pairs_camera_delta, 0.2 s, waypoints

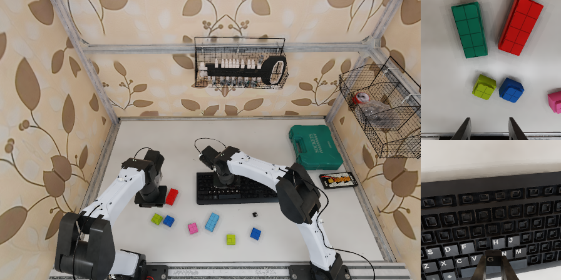R 74 183 945, 14 45 88, 99 -3 -14, 14. L -201 240 840, 1 64 77, 100 0 -1, 36. Camera 905, -1 -63 -78

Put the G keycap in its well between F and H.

R: position x=-7 y=+7 z=+13 rotation rx=+0.0 ry=-0.8 rz=-4.0 grip=-14 | L: position x=+0 y=+0 z=+0 grip=-1
